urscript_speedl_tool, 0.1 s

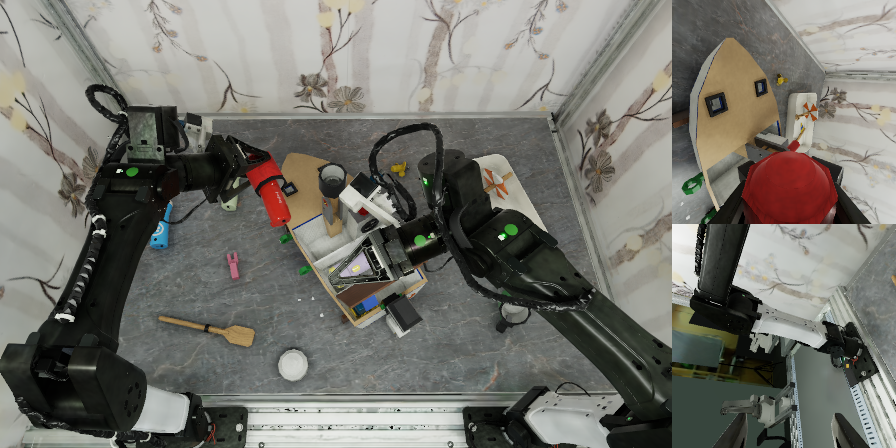R 5 517 180, -92 19 -35, 5 92 38, 54. L -141 591 407, 70 54 47, 52 -84 19, 56. Camera 858, 0 89 45, 100 0 0

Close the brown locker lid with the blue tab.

speedl(in_tool([0.000, 0.000, 0.000, 0.00, 0.00, 0.00]), a=5) # right
rq_move(118) # right
speedl(in_tool([0.079, -0.013, 0.110, 0.28, 0.03, -0.13]), a=5) # left
rq_move(216) # left
